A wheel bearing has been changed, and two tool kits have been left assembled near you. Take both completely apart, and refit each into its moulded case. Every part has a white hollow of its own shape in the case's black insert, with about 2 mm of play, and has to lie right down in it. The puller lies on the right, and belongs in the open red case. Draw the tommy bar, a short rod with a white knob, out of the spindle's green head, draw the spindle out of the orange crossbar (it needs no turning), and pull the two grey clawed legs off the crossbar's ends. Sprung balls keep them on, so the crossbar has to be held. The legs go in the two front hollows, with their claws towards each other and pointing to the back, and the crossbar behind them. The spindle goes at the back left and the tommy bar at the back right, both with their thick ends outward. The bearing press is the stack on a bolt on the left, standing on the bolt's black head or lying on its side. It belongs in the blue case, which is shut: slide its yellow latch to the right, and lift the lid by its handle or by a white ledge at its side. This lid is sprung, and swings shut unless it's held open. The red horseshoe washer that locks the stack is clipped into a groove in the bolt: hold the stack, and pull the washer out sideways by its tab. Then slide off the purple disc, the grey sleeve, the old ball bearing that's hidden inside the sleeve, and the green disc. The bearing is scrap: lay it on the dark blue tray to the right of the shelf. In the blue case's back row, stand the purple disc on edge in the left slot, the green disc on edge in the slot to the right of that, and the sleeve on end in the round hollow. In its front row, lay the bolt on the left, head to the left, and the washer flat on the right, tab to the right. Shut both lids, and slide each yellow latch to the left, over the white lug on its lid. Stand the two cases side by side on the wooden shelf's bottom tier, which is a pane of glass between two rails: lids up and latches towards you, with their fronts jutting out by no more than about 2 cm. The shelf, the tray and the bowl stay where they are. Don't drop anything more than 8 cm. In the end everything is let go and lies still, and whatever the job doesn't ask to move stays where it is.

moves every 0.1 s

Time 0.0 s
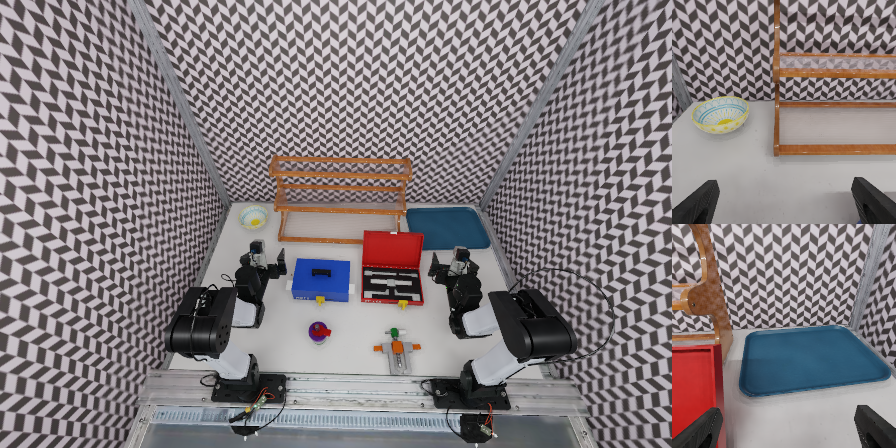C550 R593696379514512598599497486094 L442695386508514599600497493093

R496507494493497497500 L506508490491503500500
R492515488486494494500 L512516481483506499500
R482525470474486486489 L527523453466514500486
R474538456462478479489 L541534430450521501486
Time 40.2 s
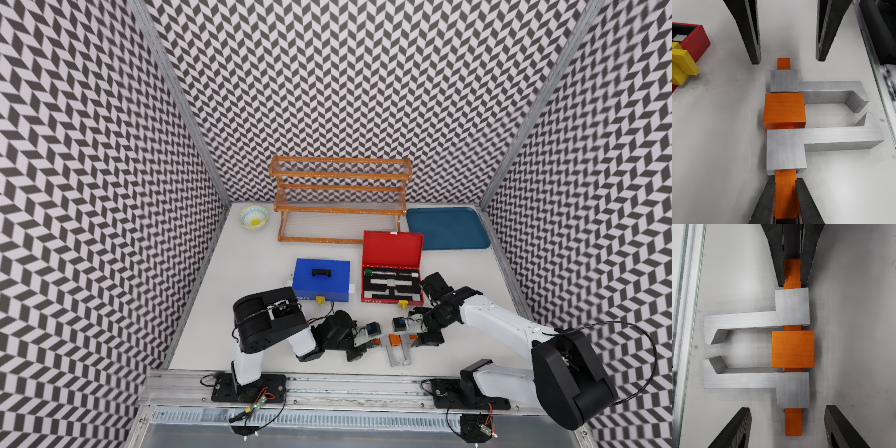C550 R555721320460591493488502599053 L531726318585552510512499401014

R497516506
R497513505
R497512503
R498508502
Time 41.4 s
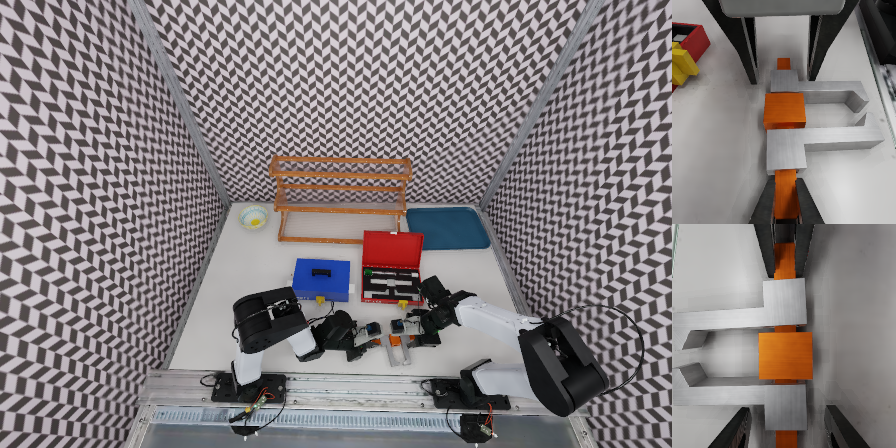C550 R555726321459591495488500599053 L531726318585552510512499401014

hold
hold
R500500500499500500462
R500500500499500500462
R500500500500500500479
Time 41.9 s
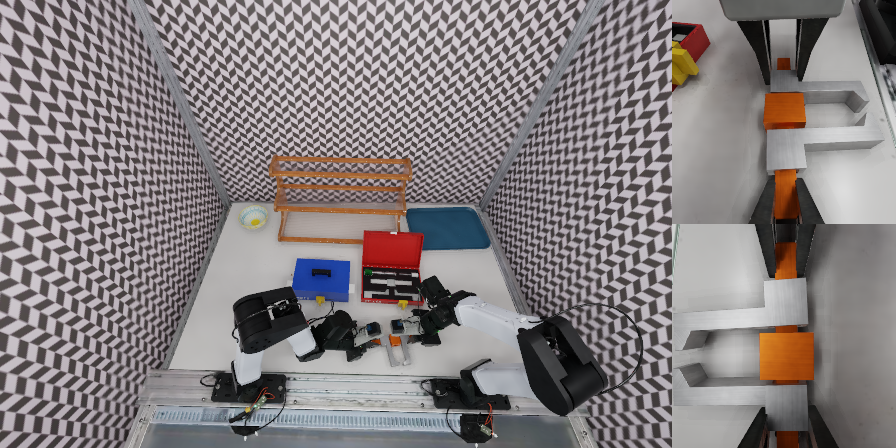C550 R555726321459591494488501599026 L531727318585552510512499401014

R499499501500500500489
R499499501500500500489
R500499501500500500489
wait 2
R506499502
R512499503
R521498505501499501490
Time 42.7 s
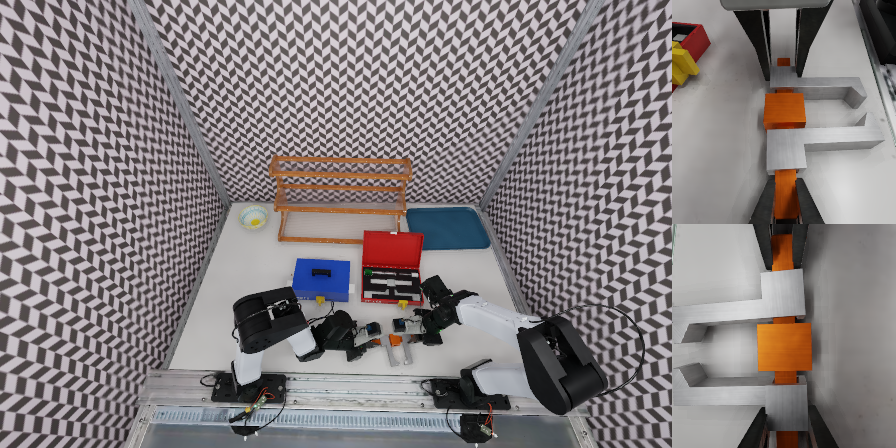C550 R556726322459591494489502599026 L531727318585552510512499401014

R526498505502496501490
R532499505503496499490
R539502504503496495490 L498503498
R541505502502498491490 L494507496499501503490
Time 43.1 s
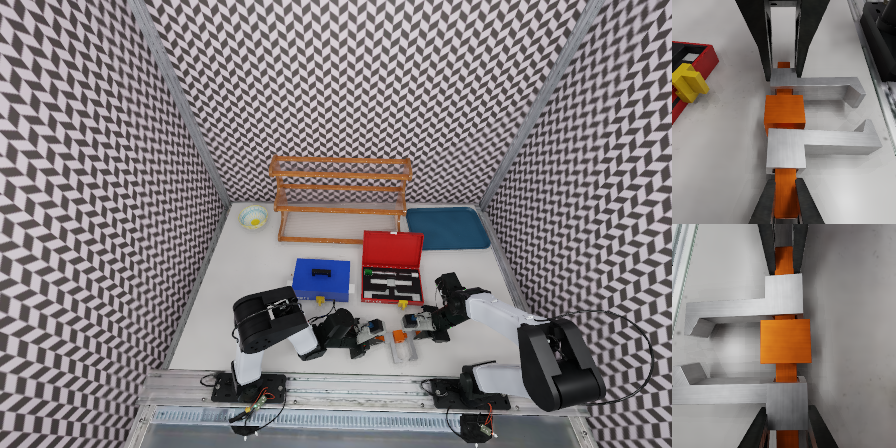C550 R560723323447584494488499599026 L534723320588547511513501401014

R542509501501499487490 L490511494498501505490
R538511500500499485490 L486516492497501507490
R535513500500500483490 L484519492497501508490
R535506500499501481490 L482521492497500508490
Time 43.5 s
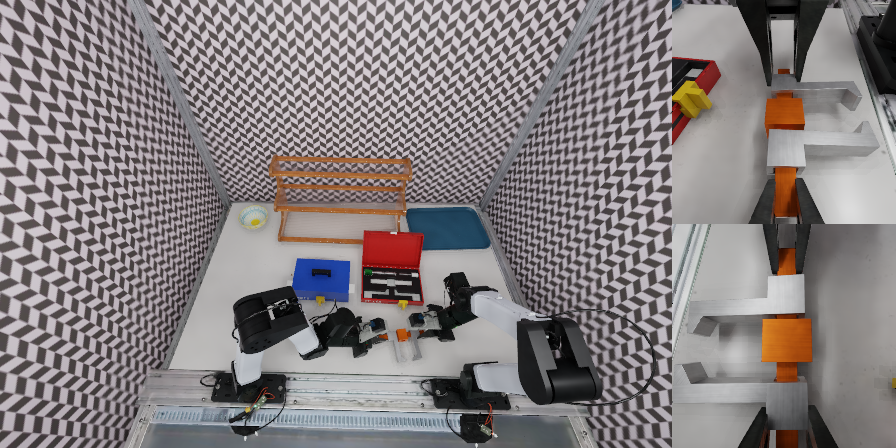C550 R562722324443582494487498599026 L536721320589544511512501401014

R537499501499503480490 L482521492497500509490
R535491509495516474490 L481522492497500509490
R533485515491529469490 L481525492496500511490
R530483524490545465490 L479529491495500512490
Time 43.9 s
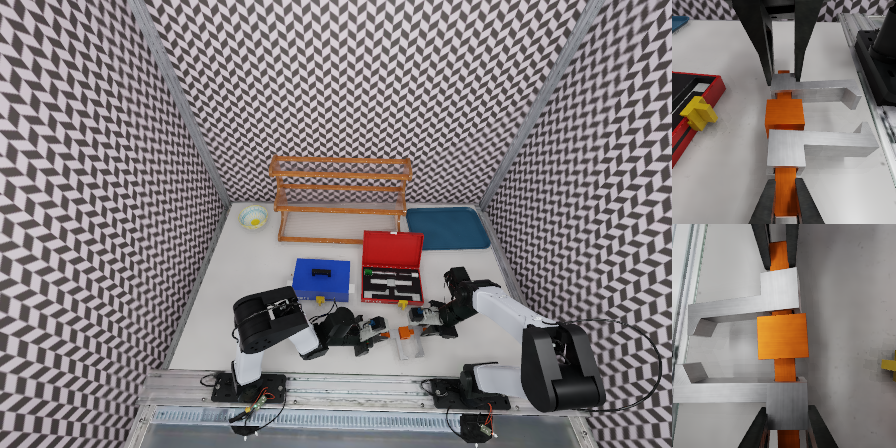C550 R564718324449586492492504600026 L537718320591540512512502401014

R526481533492556466490 L478532490495500514490
R525483541496568469490 L477535490495500515490
R524484548500577472490 L477537488495500517490
R521484554505584476487 L478539486496501517490
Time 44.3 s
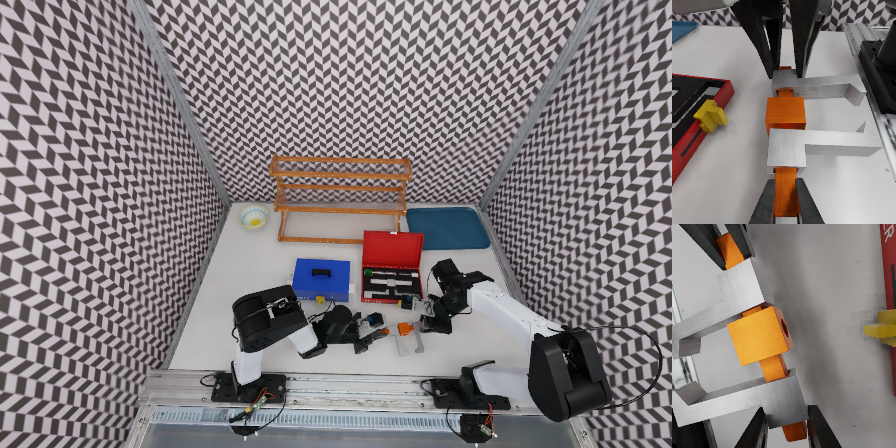C550 R564714326468594493521514597029 L537716322592537514514501401014

R518483561511587479486 L478539485496502518490
R516484570518593485486 L478539483496503518490
R514484583525603488490 L480538483496503517490
R512487592530611493485 L480537483496503517490
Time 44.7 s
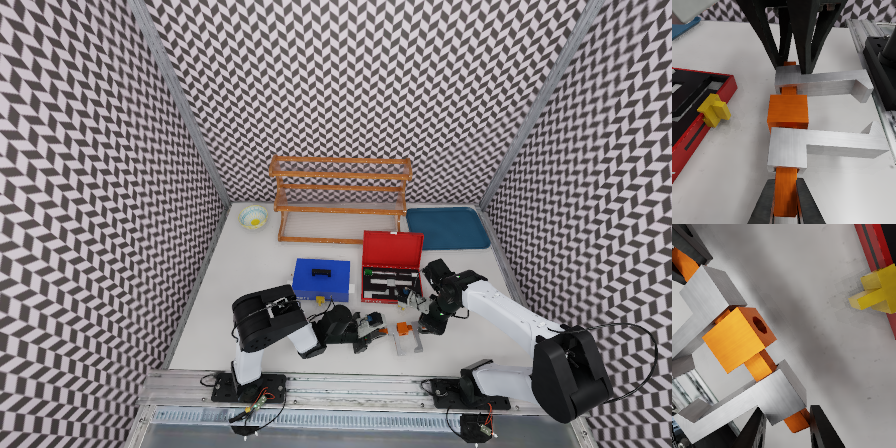C550 R564714325479598494549516586032 L536717323591538515516501401014

R509489599536615498483 L481536482496504516490
R506493602540610502482 L482535480496505516490
R500500500500500500492 L485530477495507513490
R500500500500500500500 L495512485498506506490
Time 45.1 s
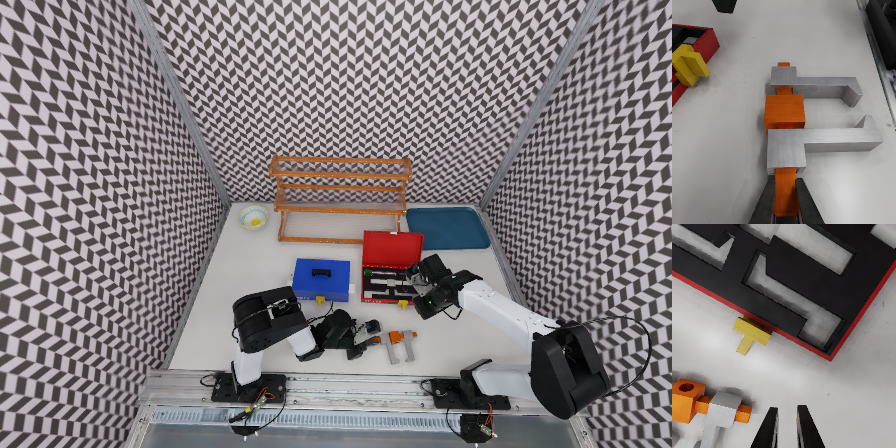C550 R566714338491598515588501548014 L531726319586551512514499401014

R502502486494490499500 L500502496
R504500499 L499502498
R503499501 L499502499
R503499502 L499502500
R503499502 L499502500
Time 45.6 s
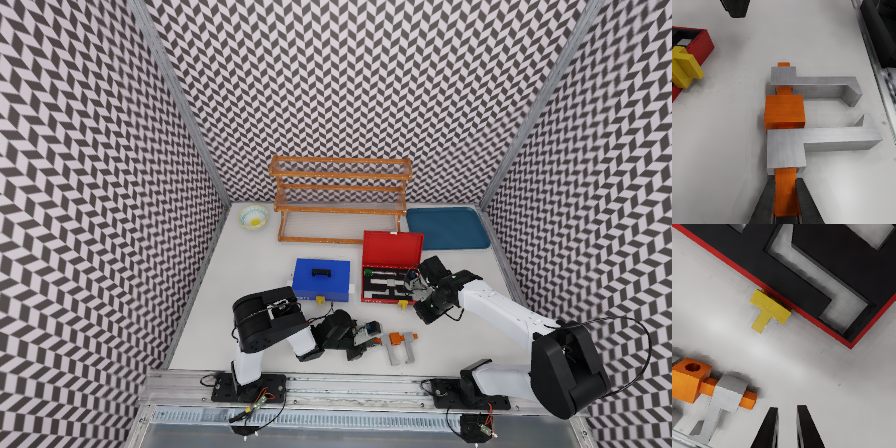C550 R566715335490599511586503551014 L531726319586551510512500401014

R502499500501494499500 L499502500
R500499498501488500500 L499502500
R496499492502473502512 L499502500
R492499486502460505512 L499502500
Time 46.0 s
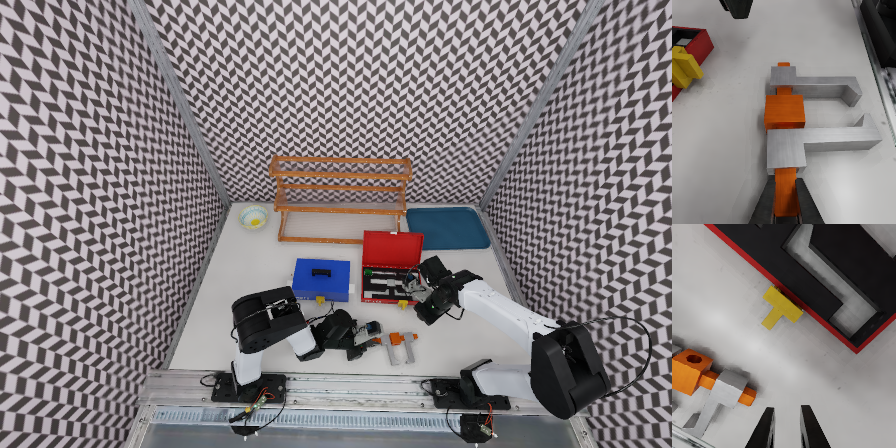C550 R566715335489599510581503559019 L531726319585551510512500401014

R489499480503450508516 L499502500
R488500476504446510510 L499502500
R487500474505444512515 L499502500
R487500474507444513510 L499502500
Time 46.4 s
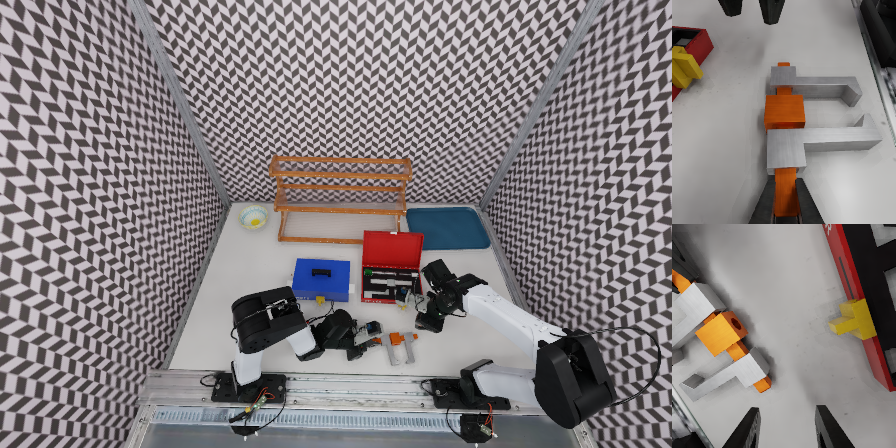C550 R563714330477597505544506590040 L531726319585551510512500401014

R487499476508448513512 L499502500
R487499476509451514507 L499502500
R490499481507464511506 L499502500
R493500484504476509500 L499502500
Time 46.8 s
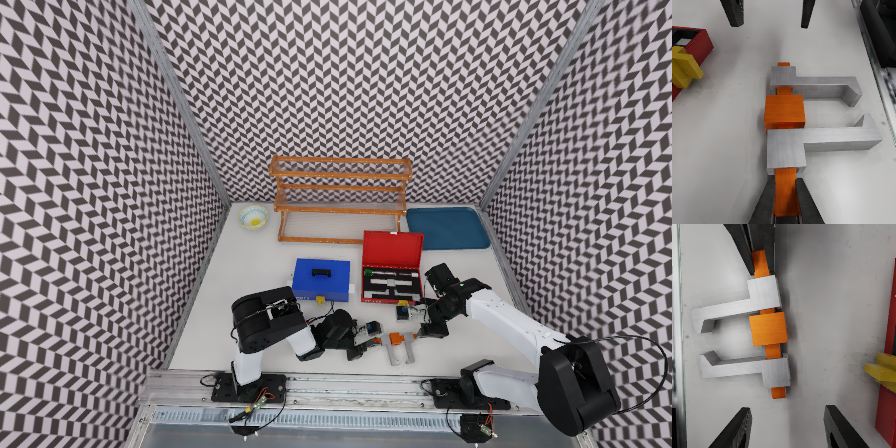C550 R559714325464593499496500600052 L531726319585551510512500401014

R496500489502487506500 L499502500
R498501491500493504500 L499502500
R499501493499496502500 L499502500
R499501494499498502500 L499502500
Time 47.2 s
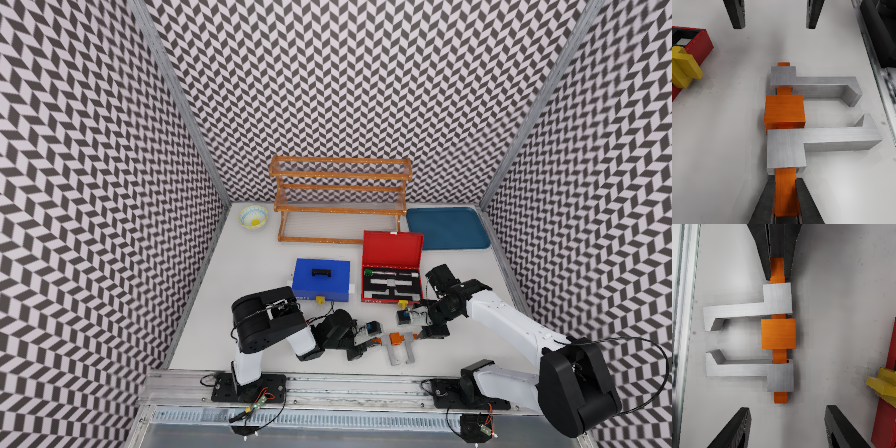C550 R558714324462592497489498599053 L531726319585551510512500401014

R500501494 L499502500
R500501494 L499502500
R500501495
R500500496 L499502500
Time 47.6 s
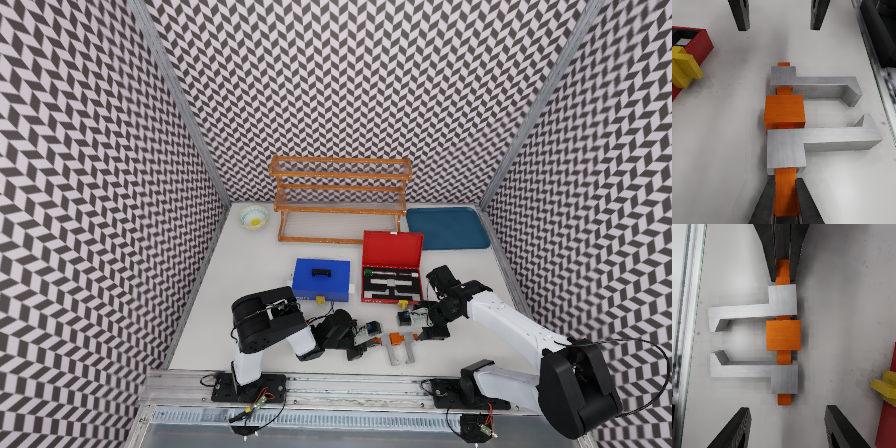C550 R558714323460592497488498599053 L531726319585551510512500401014

R500500498
hold
hold
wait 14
R500508500
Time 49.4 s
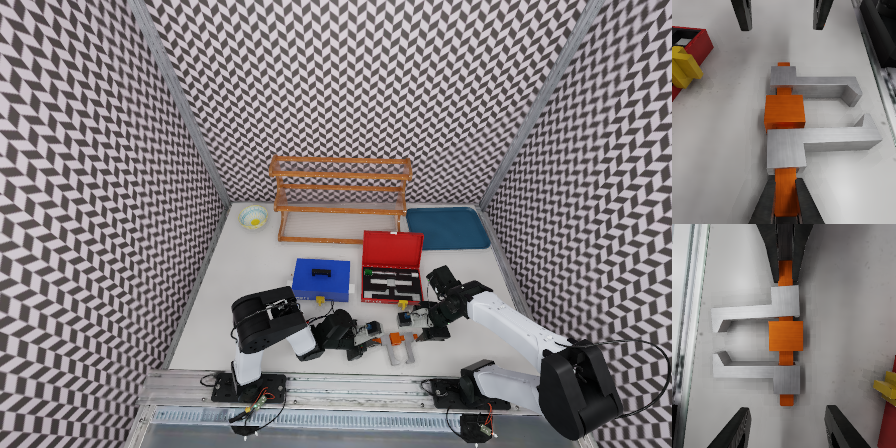C550 R558714322460592496488499599053 L531726319585551510512500401014

R500515501500500501500
R500522502
R498523504501499502500
R495519507502499503500
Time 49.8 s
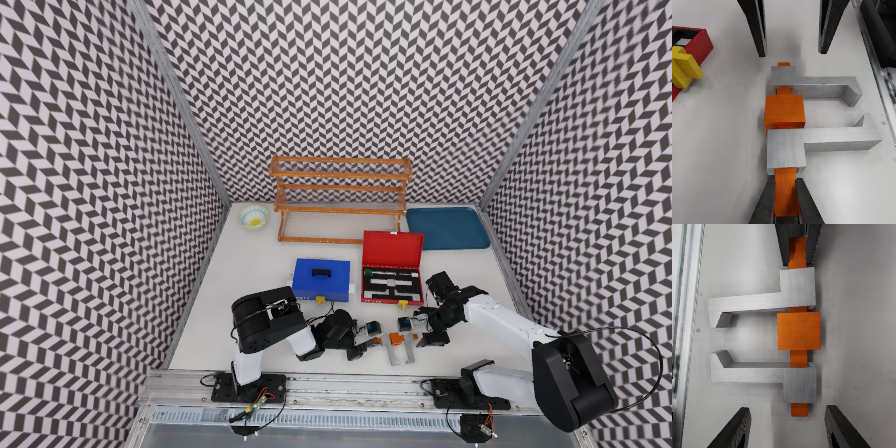C550 R559721320461592493488503599053 L531726319585551510512500401014

R494515509504499503500
R494513509504499503500
R495512507503499502500
R496508506502499502500
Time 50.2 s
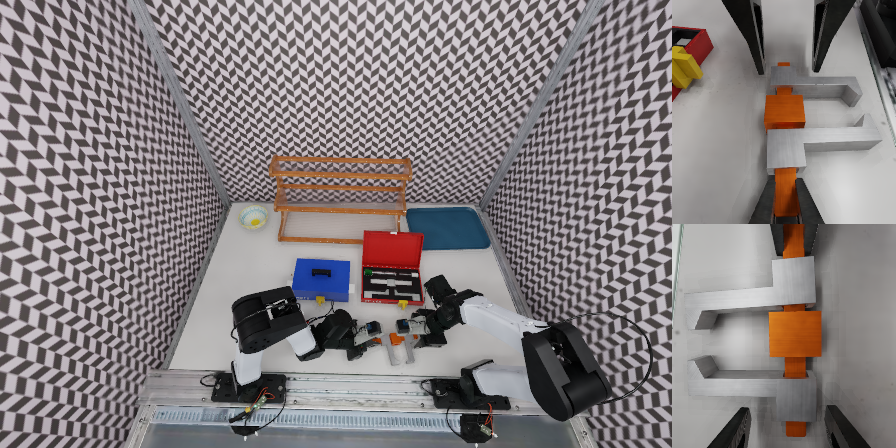C550 R559725321460591494488502599053 L531726319585551510512500401014

R496503505502499502500
R496500505502499502500
R497500503
R497500503
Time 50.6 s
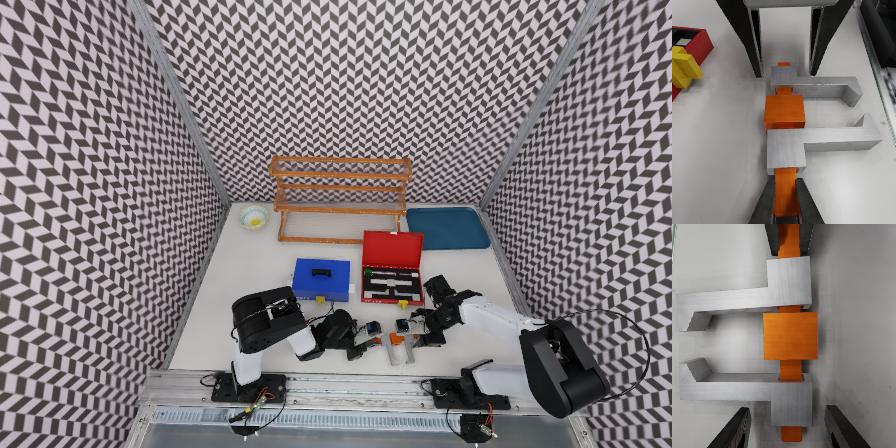C550 R558726322459591495488501599053 L531726319585551510512500401014

R497500502
R498500502
hold
hold
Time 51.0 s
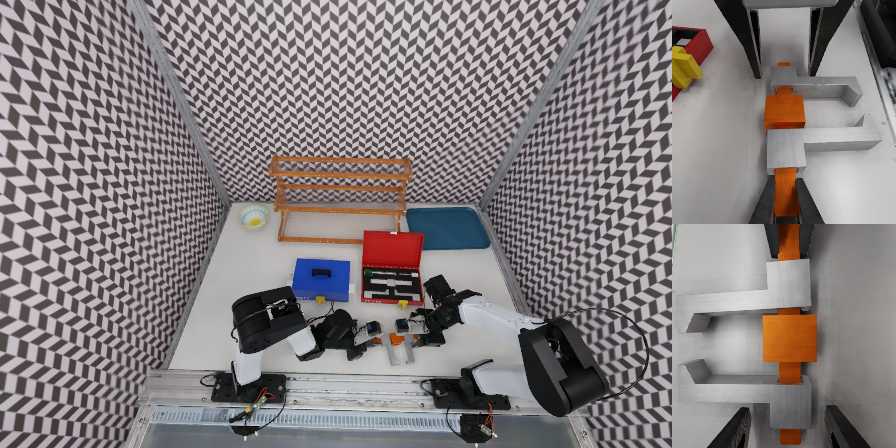C550 R558726322459591494488500599053 L531726319585551510512500401014

hold
hold
hold
R500500500500500500461
R500500500500500500461
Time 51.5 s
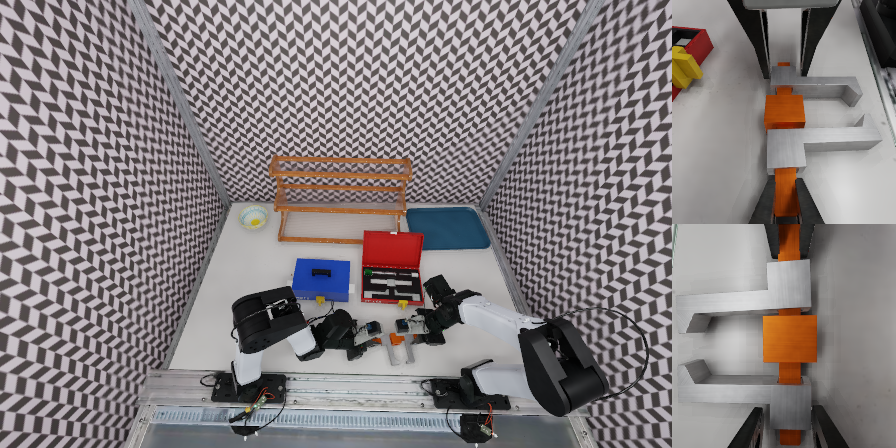C550 R558726322459591495487500599030 L531726319585551510512500401014

R500500500500500500479
R500500500500500500490
R500500500500500500490
R500500500500500500490
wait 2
R508499501
R517499502501499500490
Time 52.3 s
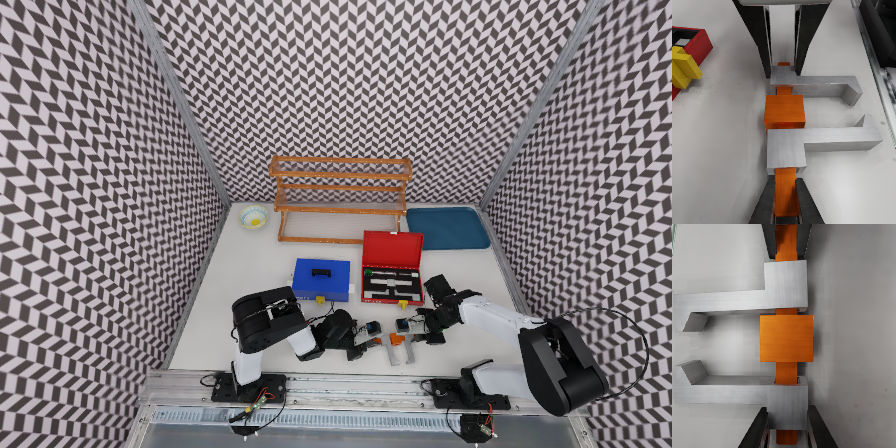C550 R559726322458591495488500599025 L531726319585551510512500401014

R527499504
R533499504502497499490
R532498503501496499490
R528498503501496499490
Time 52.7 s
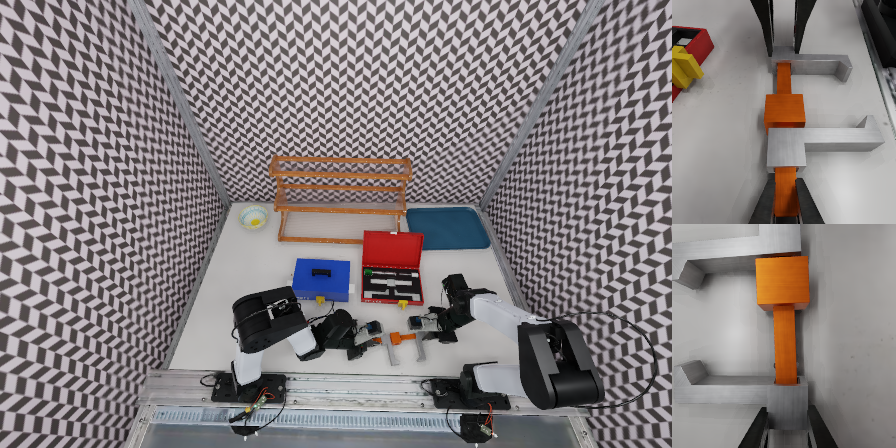C550 R568726324456590496490500600025 L531726319585551510512500401014

R519498502501496498490
R511498500500497497490
R507491497499498497490
R508484498497500496490
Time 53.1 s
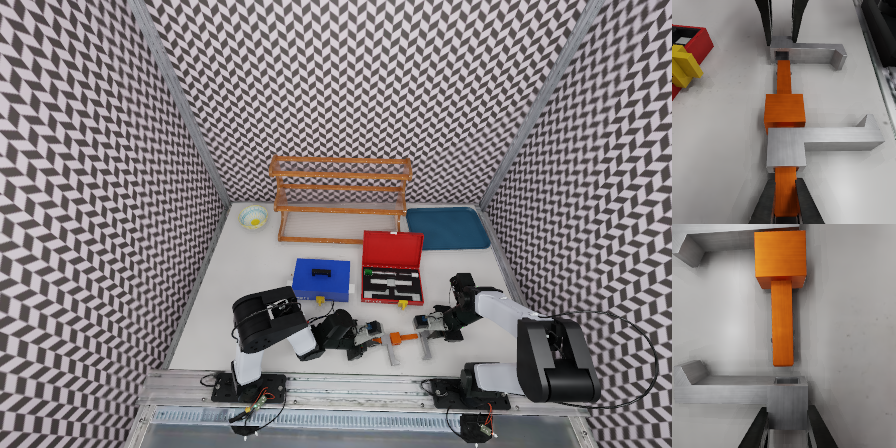C550 R571725325457590496489499599025 L531726319585551510512500401014

R506475506494514491490
R504470512492527486490
R503470517491543482490
R503473519490553480490
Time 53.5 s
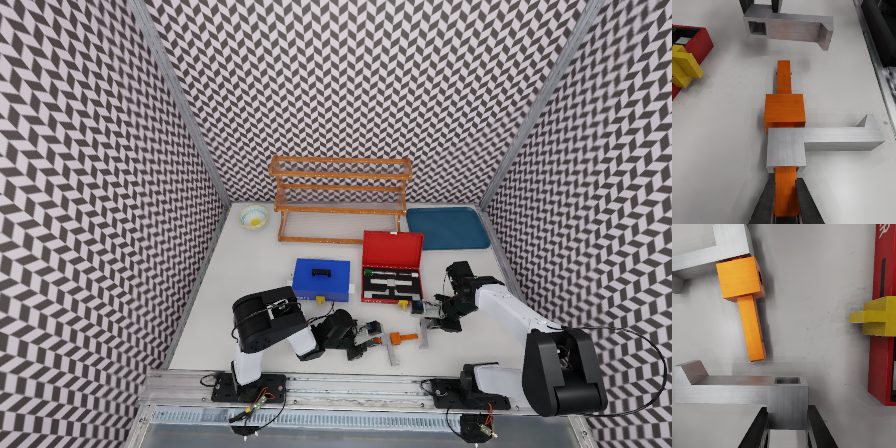C550 R570716330465594501510502600025 L531726319585551510512500401014

R504479521493561481490
R505482525497564483490
R506486527502565487490
R506486532507565490490
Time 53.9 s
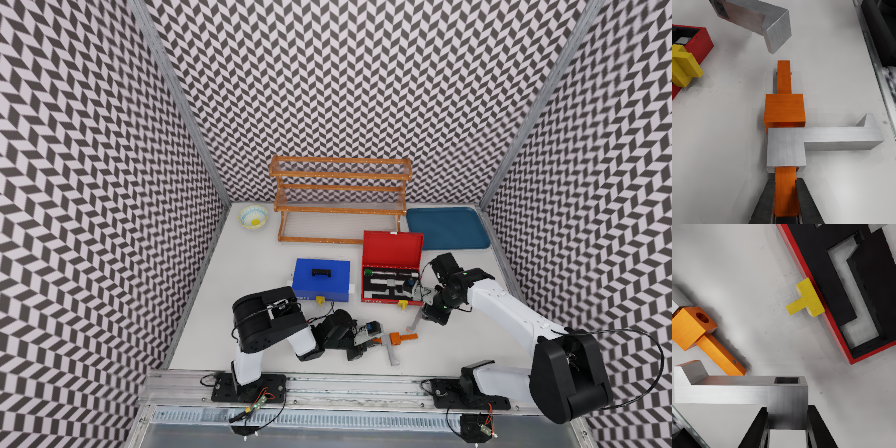C550 R569712335483598509559502580025 L531726319585551510512500401014

R504489535512565495490
R501490541517564499490
R499494543521563504490
R499499544523561507490
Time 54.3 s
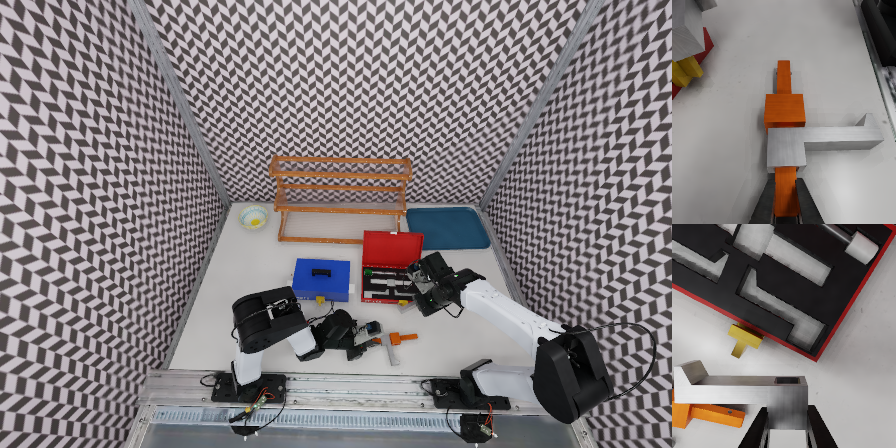C550 R567711343495597525593495537025 L531726319585551510512500401014

R499504539522552509490
R499507536521544510490
R501509528517530506490
R503510521513519503490
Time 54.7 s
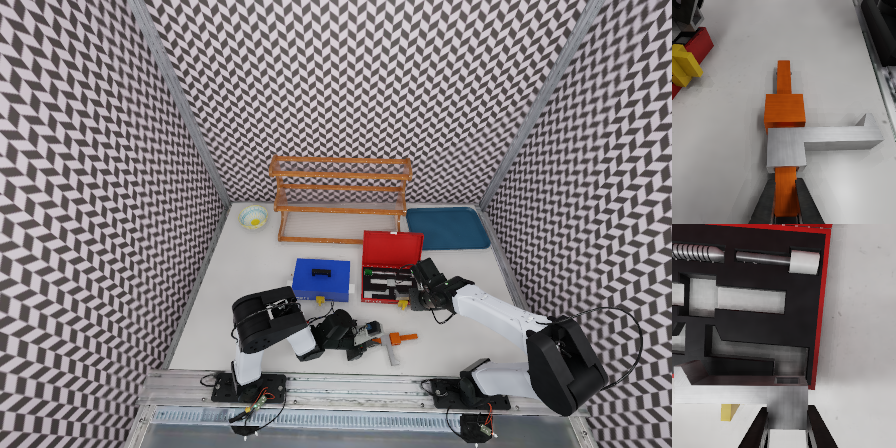C550 R567716348501593536600498503025 L531726319585551510512500401014

R503504517510511501490
R503499514509507500490
R502493514509506499490
R503493513508505499490
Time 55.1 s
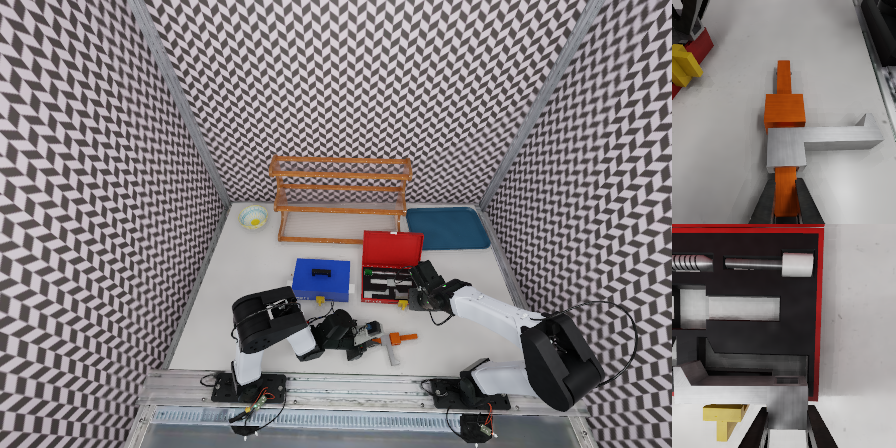C550 R567719349501592538600500497025 L531726319585551510512500401014

R504494511507504498490
R504494511507504498490
R503495509506503498490
R502496506504502499490
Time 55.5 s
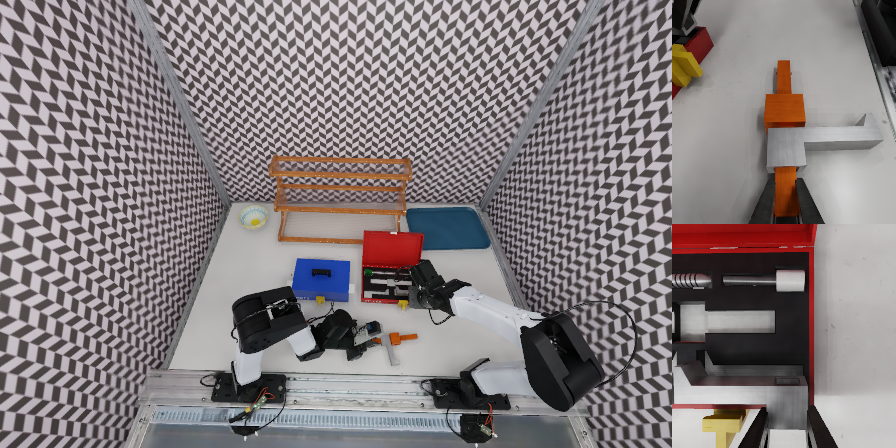C550 R567718351504590543600499494025 L531726319585551510512500401014

R501497503
R501498501
hold
hold
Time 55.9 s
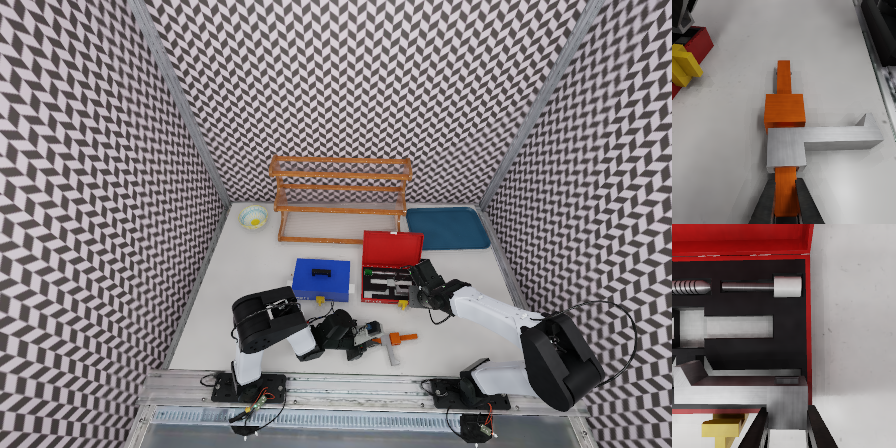C550 R568717352505590544600498493026 L531726319585551510512500401014

hold
R499502500 L500500500500500500537
R499505500501499501490 L500500500500500500537
R499505500 L502497501501500498526
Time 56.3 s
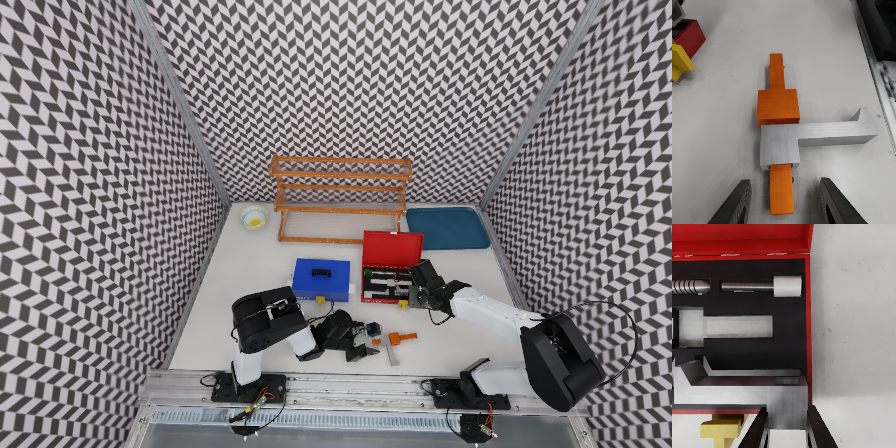C550 R568718351505590544600498493026 L530727317585553508510498401049

R499503501 L502497504
R498500502 L505499504502497503500
R498499502 L508502503502497507500
R498500501 L514497503503497508505
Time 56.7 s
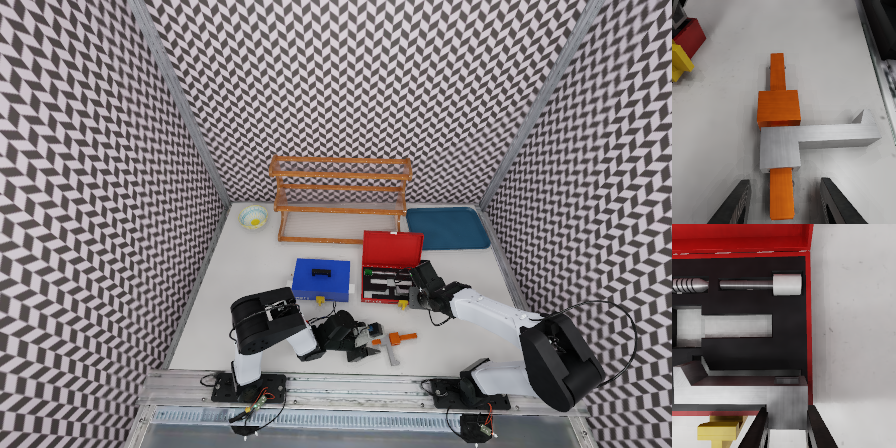C550 R568719352504589545600499493026 L532727317583555509512500401050

L518493503504497507505
L514493503504498504500
L509493504503498501500
L506493506503498499500
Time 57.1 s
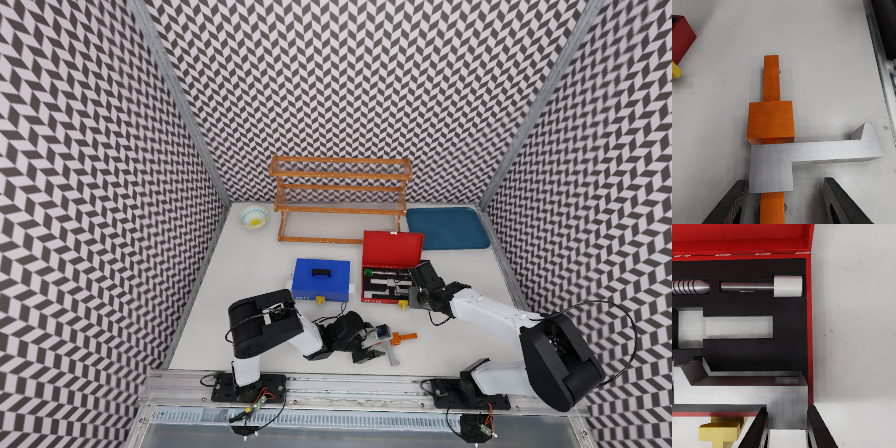C550 R568718352504589545600499493026 L534727317580560510512501401054

L506493505502498499500
L506493506502498499500
L506493506503498499500
L505493505503499498500
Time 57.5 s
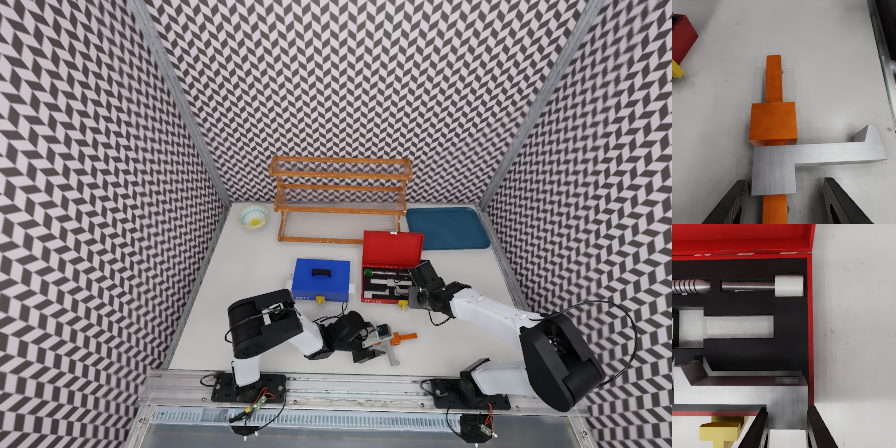C550 R568719352504589545600499493026 L534727317579561511512502401054

L505493504502499498500
L504493503
L504494502
L504494501501501497500
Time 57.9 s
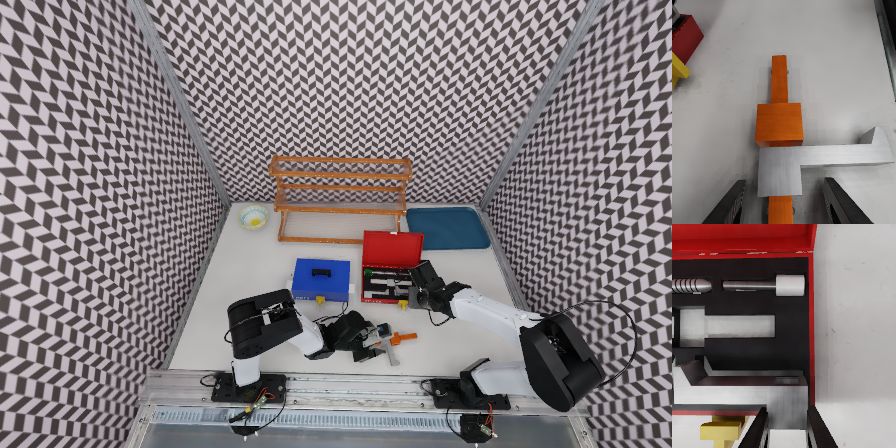C550 R567719352503589545600499494026 L535727318578561513514503401054

L504494500501501497500
L504494500501501497500
L504494500501501497500
L504494500501501497500
L504495500
L503496500
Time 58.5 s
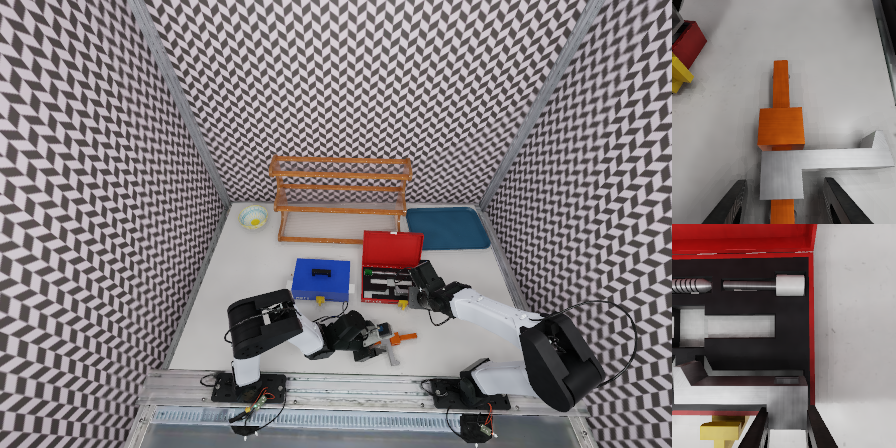C550 R567719352503589545600499494026 L535726318579560514514504401054

L502497500
hold
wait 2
R500502501499500500490
R500504501
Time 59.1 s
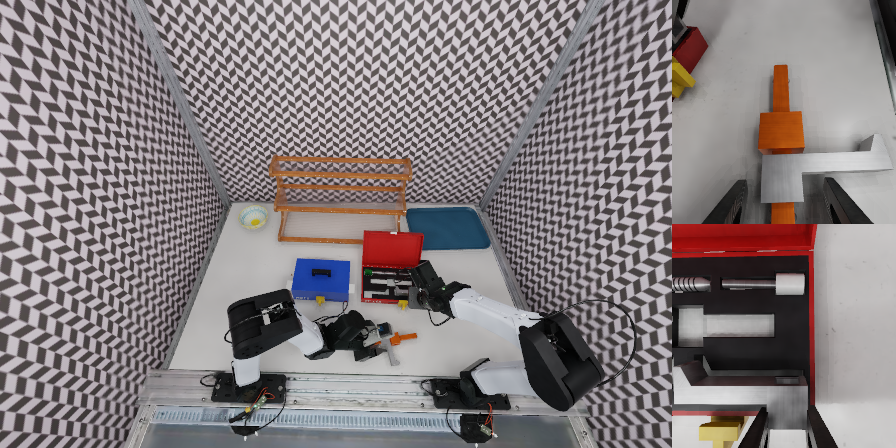C550 R567719352504590544600499494026 L535726318580559514514504401054

R500506501498500500490
R499505501
R499505500
R500504499
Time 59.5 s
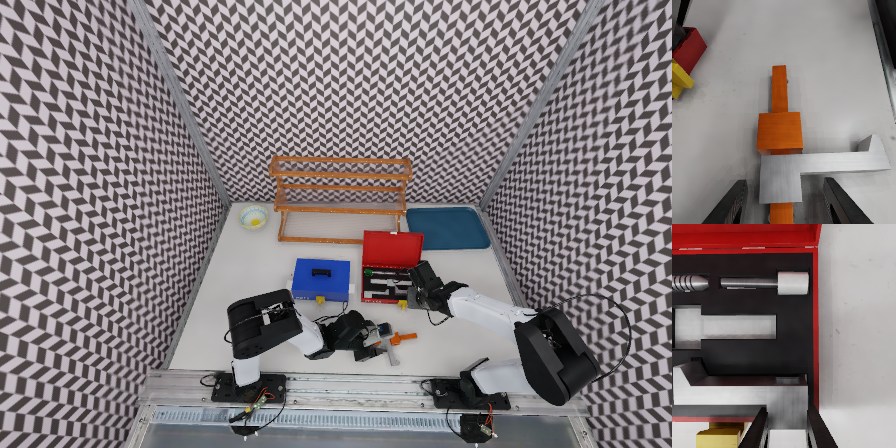C550 R567720352504590544600499494026 L536726318580559513513504401054

R500502498
R500502498
R500501498
R500501498
R500501498
R500501498
R500502498
R501501498
R501501499
R501501499
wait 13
R500504499
R500506499
